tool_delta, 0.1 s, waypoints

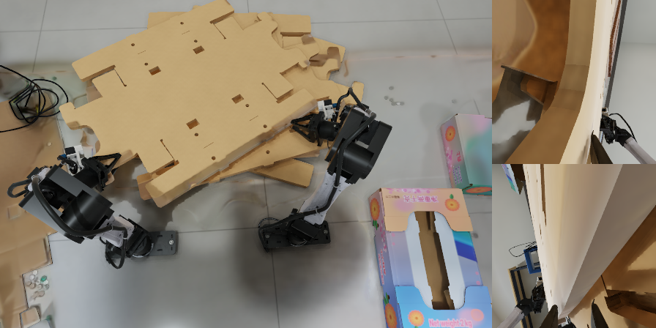R 193 925 496, -84 40 38, 34 92 -22, 25. L -346 901 359, 56 36 75, 21 -93 29, 21. Camera 1007, 3 93 36, 100 -4 0

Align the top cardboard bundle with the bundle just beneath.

R503498500501500497486 L499499501502499500493
